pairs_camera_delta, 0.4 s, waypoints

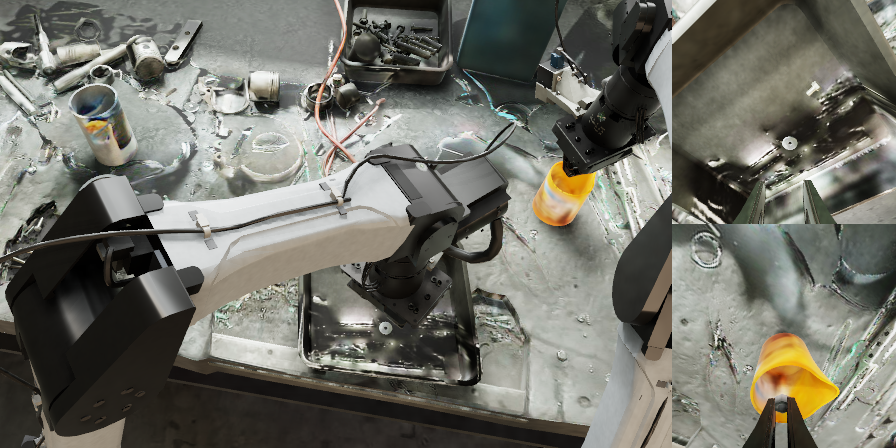R 308 -74 737, -4 42 91, 90 -38 21, 10. L 64 91 668, 2 46 89, 76 57 -32, 28. Camera 707, 3 -47 -88

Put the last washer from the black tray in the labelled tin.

R: position x=+6 y=-3 z=-7 rotation rx=+0.0 ry=+1.0 rz=-0.3 grip=-10 | L: position x=+1 y=+20 z=+21 rotation rx=-0.8 ry=-1.6 rz=-1.5
